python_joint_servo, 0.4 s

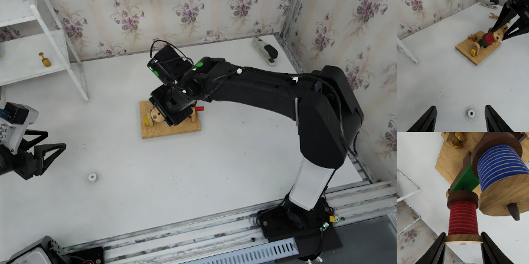R joints 42 100 79 -36 -5 97, 324 3 143, 35 42 -84, -71 -46 -53, 44. L joints 21 55 47 -50 50 50, 245 259 207, 60 -60 -53, -71 -71 0, 60. Camera -115 -8 712, 52 -12 -84, -21 -98 0
right.servo_j([0.728, 1.751, 1.384, -0.635, -0.086, 1.695])
right.gripper.move(0.044)
left.servo_j([0.369, 0.956, 0.818, -0.866, 0.876, 0.869])
left.gripper.move(0.060)

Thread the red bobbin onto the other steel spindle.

right.servo_j([0.712, 1.780, 1.376, -0.600, -0.094, 1.677])
right.gripper.move(0.000)
